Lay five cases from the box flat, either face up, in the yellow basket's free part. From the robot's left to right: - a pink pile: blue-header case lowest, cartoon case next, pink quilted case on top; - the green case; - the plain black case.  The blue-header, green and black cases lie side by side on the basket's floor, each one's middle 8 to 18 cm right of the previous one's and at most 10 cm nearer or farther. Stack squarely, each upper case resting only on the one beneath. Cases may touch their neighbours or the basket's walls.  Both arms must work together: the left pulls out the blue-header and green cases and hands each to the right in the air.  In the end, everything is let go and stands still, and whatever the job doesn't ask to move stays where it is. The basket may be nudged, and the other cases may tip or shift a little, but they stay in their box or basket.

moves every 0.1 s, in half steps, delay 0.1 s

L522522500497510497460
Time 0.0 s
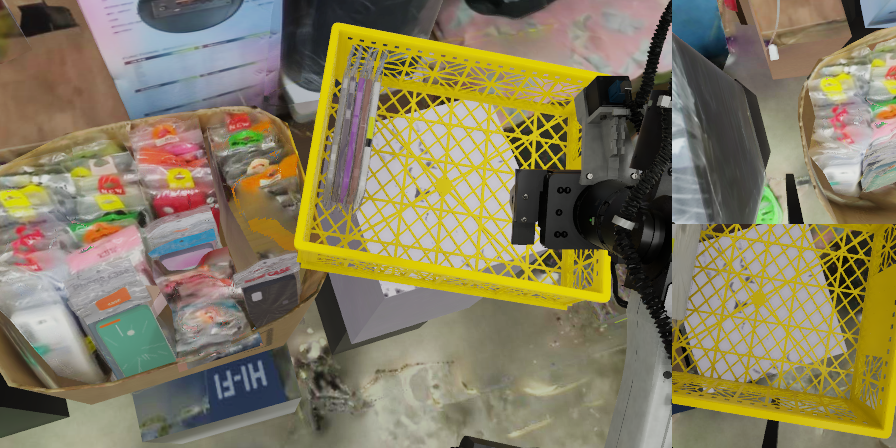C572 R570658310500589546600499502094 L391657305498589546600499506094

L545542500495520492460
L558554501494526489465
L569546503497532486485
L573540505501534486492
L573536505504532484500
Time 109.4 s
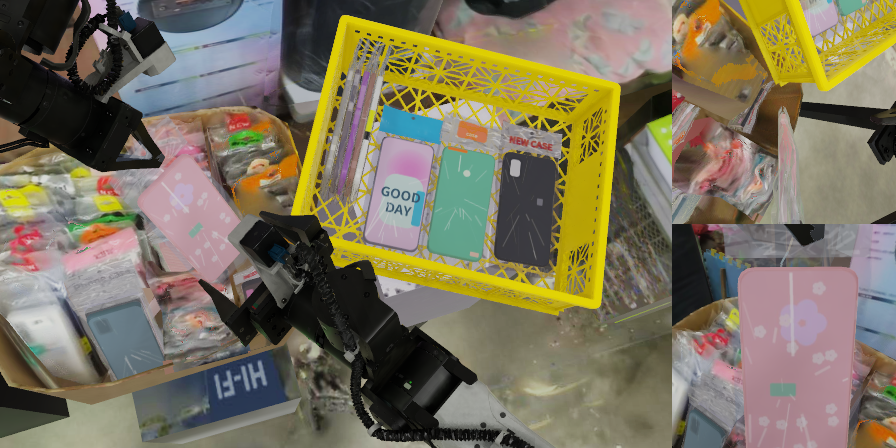C572 R488681301427535559563500578094 L470671322562578495565445447001

L499484497
L499484497
L499484497
L499486497
L500488496
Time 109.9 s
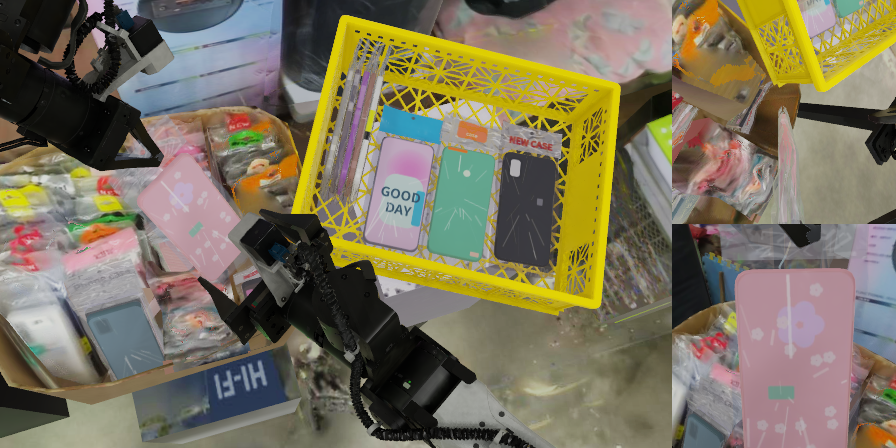C572 R488681302427534560564501577094 L470671322563578495565444448001

L500492496
L500494496
L499494497
L499494497
R483512517499500497500 L499498497
R468524533 L498502499
R471518531
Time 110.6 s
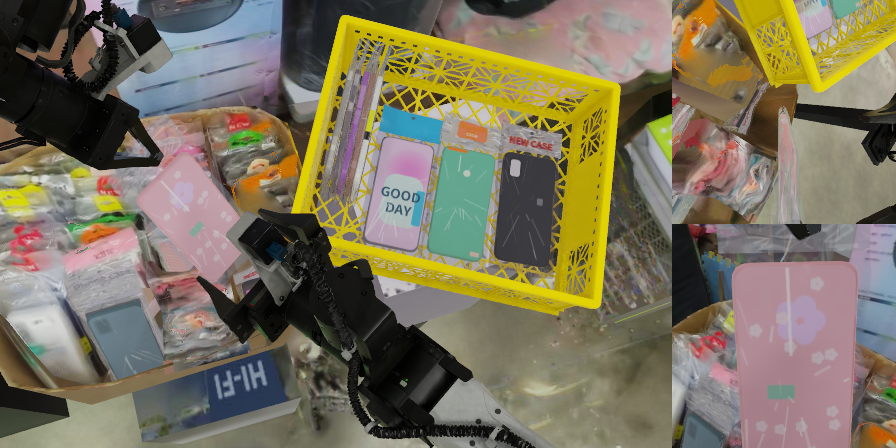C572 R487684303428536559564501577094 L470670322563577494564444449001

R467498534
R467472536507500509500 L499504497
R463472539509500510500 L500504496
R471472531507500509500 L500504496
R476472529507500509500 L500502496
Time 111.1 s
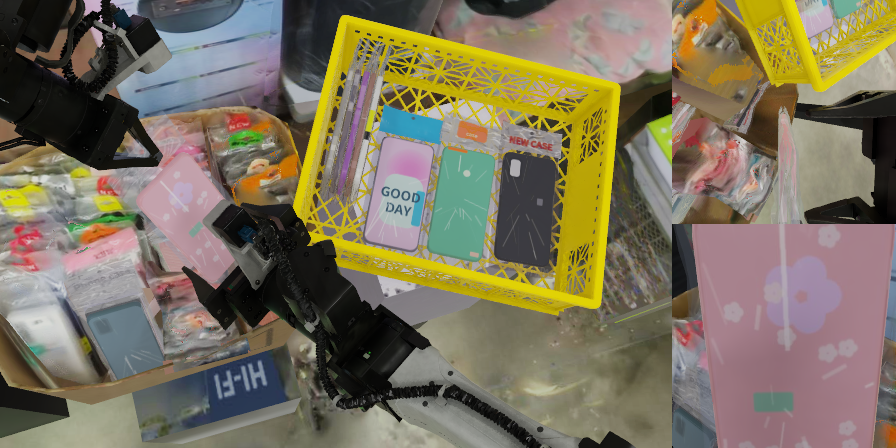C572 R482692307429540558564501577094 L470670322563577494565443449001

R476470527507500509500
R476472527508500507500
R483472521506500507500
R486472520506500507500
R483474521506500507500 L500492500
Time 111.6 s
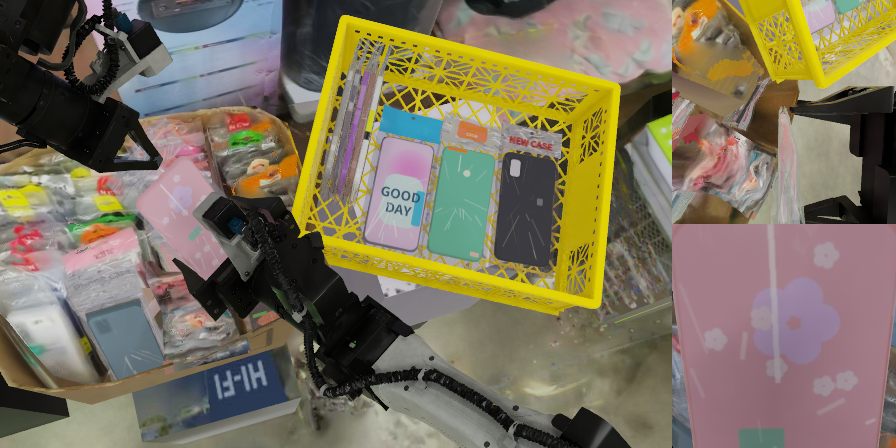C572 R479693310429539558564501577094 L469672322563578493565443450001

R481478522506500507500 L500490500
R481480522504500506500 L500490500
R486476520504500506500 L500490500
R487470516506500507500 L500490500
R490468515506500507500 L500490500
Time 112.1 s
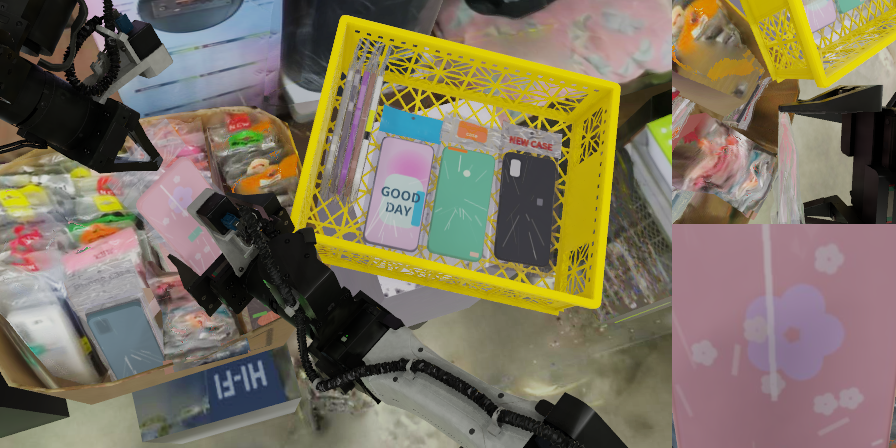C572 R478694311429539558564501577094 L469672322563578493565443450001

R490470513506500507500 L500490500
R492472514505502504500 L500492500
R492474514505502504500 L500494500
R493474512
R491474512
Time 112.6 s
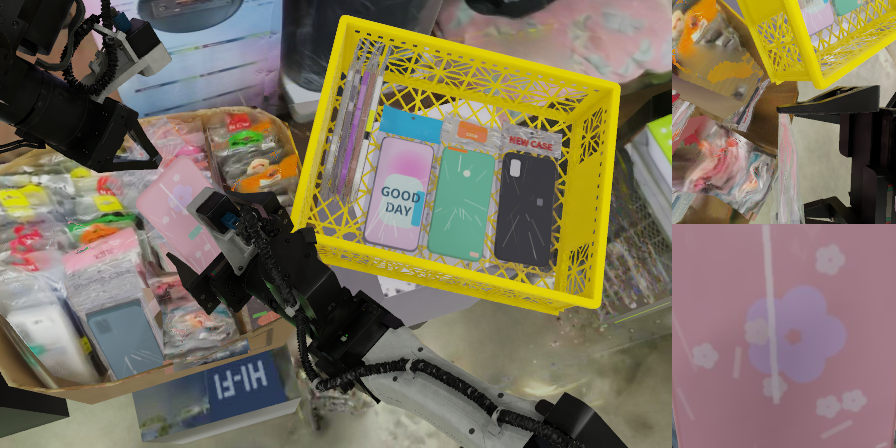C572 R477694312429538559564501577094 L469671322563577494565443449001

R491474512
R491474512
R491474512
R491476512
R495480509
R499494504
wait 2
